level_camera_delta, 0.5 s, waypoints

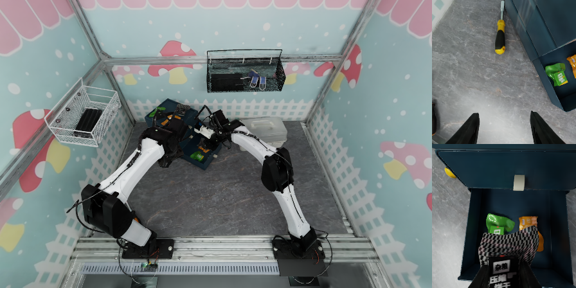R -51 732 586, -54 80 25, 46 4 88, 30. L -207 652 454, -26 89 37, 83 1 56, 58. Camera 859, 0 78 63, 100 0 0

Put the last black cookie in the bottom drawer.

R482555525501506494470 L500501499500500500501
